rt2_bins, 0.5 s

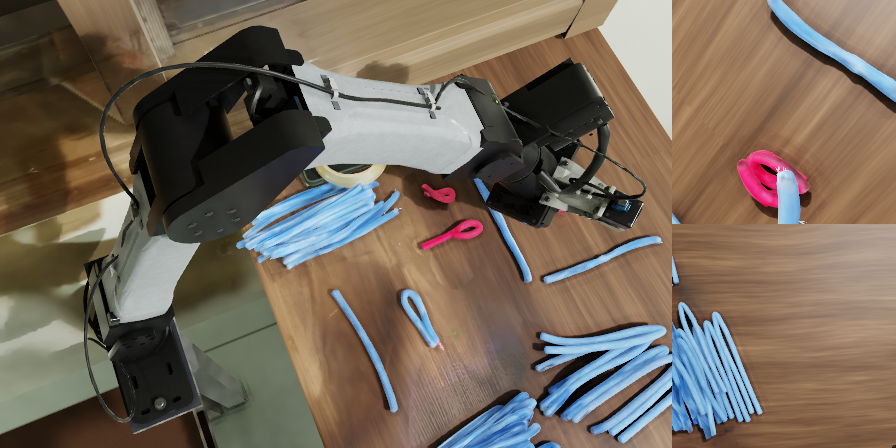R 280 -272 313, 48 -3 -88, -3 -100 1, 92. L 505 174 60, 55 -18 -81, -72 -59 -36, 4. Camera 154 4 758, 13 32 -94, 92 -38 0

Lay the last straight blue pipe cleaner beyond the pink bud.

0 128 128 128 128 128 128 0 182 113 125 151 116 63 255
